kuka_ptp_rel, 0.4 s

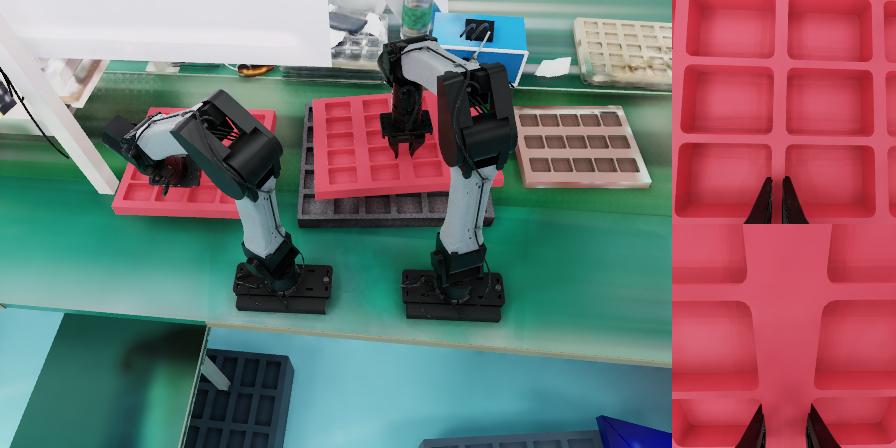R joints 20 100 77 -71 0 13, 280 -70 108, -6 -2 -100, 11 -99 1, 28. L joints 60 86 52 -40 26 57, 211 394 92, 49 0 -87, 0 -100 0, 9. Camera -411 0 899, 53 7 -84, 7 -100 -4

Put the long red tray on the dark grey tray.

R: PTP_REL {A1 1.69, A2 1.11, A3 -2.59, A4 3.75, A5 -0.05, A6 1.50}
R: GRIP(16.9)
L: GRIP(0.0)
